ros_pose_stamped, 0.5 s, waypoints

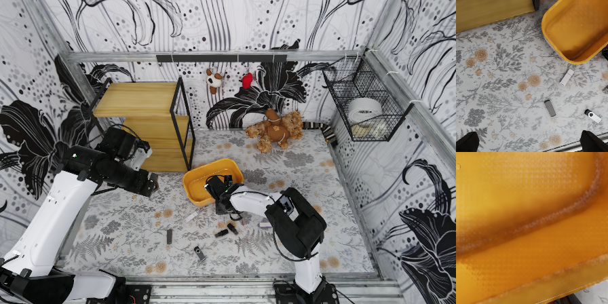R 312 -55 15, 38 2 -93, 4 -100 0, 45. L 269 210 269, 35 -11 -93, -30 -95 0, 92. Camera -111 -72 883, 63 2 -78, 0 -100 -3
right_pose: {position: {x: 0.3119, y: -0.0549, z: 0.0153}, orientation: {x: -0.981, y: -0.019, z: -0.192, w: 0.006}}
right_gripper: {position: 0.0446}
left_pose: {position: {x: 0.2689, y: 0.2098, z: 0.2693}, orientation: {x: 0.972, y: -0.149, z: 0.182, w: 0.027}}
left_gripper: {position: 0.0920}

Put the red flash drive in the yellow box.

right_pose: {position: {x: 0.3130, y: -0.0608, z: 0.0054}, orientation: {x: -0.983, y: -0.015, z: -0.182, w: -0.003}}
right_gripper: {position: 0.0000}
left_pose: {position: {x: 0.2686, y: 0.2100, z: 0.2696}, orientation: {x: 0.971, y: -0.147, z: 0.185, w: 0.025}}
